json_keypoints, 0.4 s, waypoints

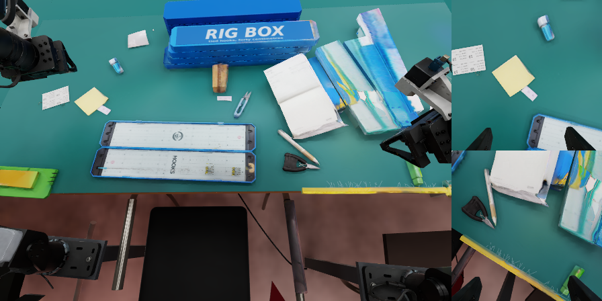R 269 -323 188, 33 25 -91, 60 -80 -1, 82. L 399 416 190, 43 13 -89, 28 -96 0, 69. Camera 57 -23 568, 39 7 -92, 8 -100 -5
{"right": {"points": [229.9, -353.2, 296.9, 238.7, -282.2, 187.9, 299.8, -364.2, 187.3]}, "left": {"points": [347.0, 400.5, 297.1, 411.1, 372.8, 189.8, 386.4, 458.5, 190.0]}}

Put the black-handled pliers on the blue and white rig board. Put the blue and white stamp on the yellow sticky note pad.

{"right": {"points": [245.8, -271.4, 213.8, 220.8, -206.8, 104.9, 308.1, -243.1, 104.5]}, "left": {"points": [460.5, 371.4, 208.9, 529.2, 370.9, 103.8, 490.0, 434.0, 104.1]}}
